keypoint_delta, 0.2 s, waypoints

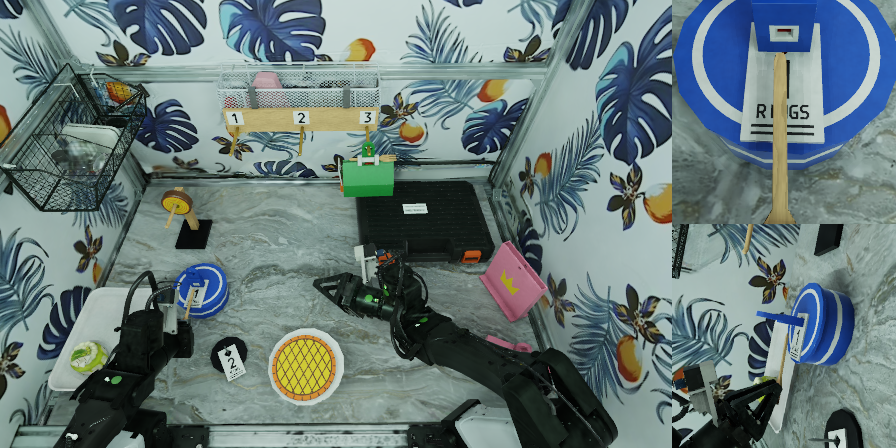R -26 711 397, -88 23 41, 33 93 18, 47. L -348 811 360, 0 65 76, 100 0 0, 20. Camera 898, 0 78 63, 100 0 0

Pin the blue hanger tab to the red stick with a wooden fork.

R500500500498495499501504501 L501496509492503499516503500
